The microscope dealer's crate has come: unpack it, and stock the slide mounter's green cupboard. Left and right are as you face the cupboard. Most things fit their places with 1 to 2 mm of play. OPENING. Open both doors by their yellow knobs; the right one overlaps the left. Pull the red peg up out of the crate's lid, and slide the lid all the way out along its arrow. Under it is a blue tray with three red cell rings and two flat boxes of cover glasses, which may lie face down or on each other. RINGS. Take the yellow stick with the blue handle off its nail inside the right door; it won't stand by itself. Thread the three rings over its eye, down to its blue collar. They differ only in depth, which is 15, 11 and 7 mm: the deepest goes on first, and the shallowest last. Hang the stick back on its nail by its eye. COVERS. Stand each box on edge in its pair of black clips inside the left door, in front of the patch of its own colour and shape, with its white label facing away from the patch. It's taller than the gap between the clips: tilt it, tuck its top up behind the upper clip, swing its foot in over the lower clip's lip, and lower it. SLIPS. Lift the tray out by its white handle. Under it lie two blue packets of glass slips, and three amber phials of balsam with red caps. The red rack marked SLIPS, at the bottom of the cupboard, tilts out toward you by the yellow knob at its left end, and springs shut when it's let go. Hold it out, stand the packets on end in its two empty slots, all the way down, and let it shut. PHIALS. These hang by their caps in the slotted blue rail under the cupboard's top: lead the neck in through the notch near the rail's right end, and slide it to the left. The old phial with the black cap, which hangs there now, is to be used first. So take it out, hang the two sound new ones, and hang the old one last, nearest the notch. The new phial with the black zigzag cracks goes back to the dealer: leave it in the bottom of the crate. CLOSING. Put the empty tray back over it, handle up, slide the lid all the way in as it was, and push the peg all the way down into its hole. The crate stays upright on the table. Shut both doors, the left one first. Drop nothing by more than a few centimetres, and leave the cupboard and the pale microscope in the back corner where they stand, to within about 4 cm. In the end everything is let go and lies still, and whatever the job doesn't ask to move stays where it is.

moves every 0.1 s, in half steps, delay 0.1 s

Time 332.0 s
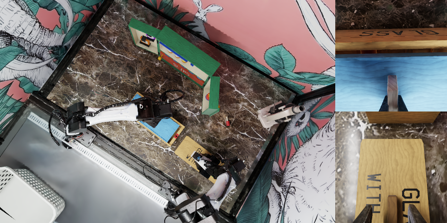C583 R535796228453580537562500578039 L479785277502600497581497441009

L506556492486504511492
L508560492486502511492
L513564490487502510492
L516566490487502510492
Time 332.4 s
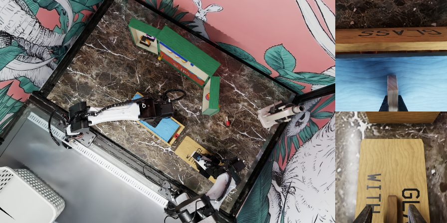C583 R535796228453580537562500578039 L479786277500600497580498441009

L516564490489502508492
L516564490487502507492
L516564490487502507492
L516564490487502507492
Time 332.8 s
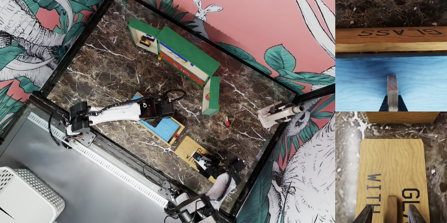C583 R535796228453580537562500578039 L479786277499600496580498441009

L516564490487502507492
L516564490487502507492
L516564490487502507492
L516564490489502506492
L516564490489502506492
L516564490489502506492
L516564490489502506492
L516564490489502506492
L516564490489502506492
L500500500500500500492
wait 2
L501504499
L501506499
L501506499
L500492500
L500478500
L501466499
L503454500
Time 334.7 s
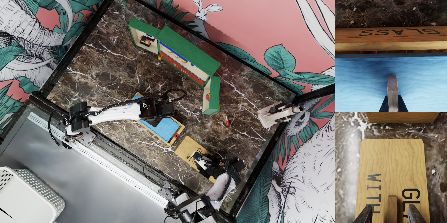C583 R535796228453580537562500578039 L480785277500600496580498441009

L494452500
L490454499
L520448497506500494492
L552440496511502483492
